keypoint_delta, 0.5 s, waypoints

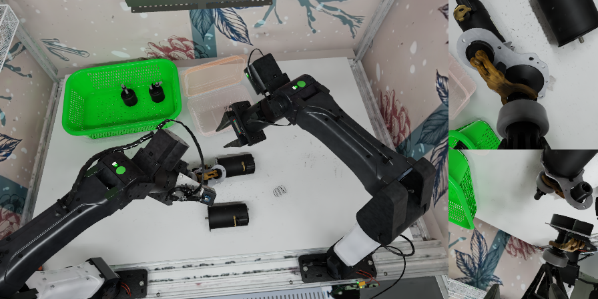R -8 617 347, -68 73 -3, 42 36 -84, 40. L -114 665 253, 23 91 33, -39 40 -83, 25. Camera 847, -1 89 45, 100 1 0

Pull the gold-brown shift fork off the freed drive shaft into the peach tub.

R500500500498498504502501496 L510485517500481552479497509
